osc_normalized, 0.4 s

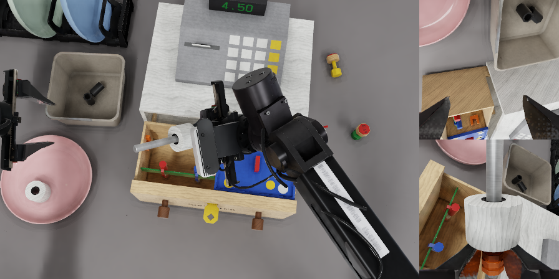R 362 31 230, 15 67 -72, 90 21 39, 20. L 378 307 185, 23 -53 -82, 97 4 25, 67. Camera 160 5 907, 28 0 -96, 6 -100 2

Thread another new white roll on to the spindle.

[0.000, 0.000, 0.000, 0.000, 0.000, 0.000, 1.00, 0.096, 0.251, -0.183, 0.314, 0.075, -0.017, -0.58]
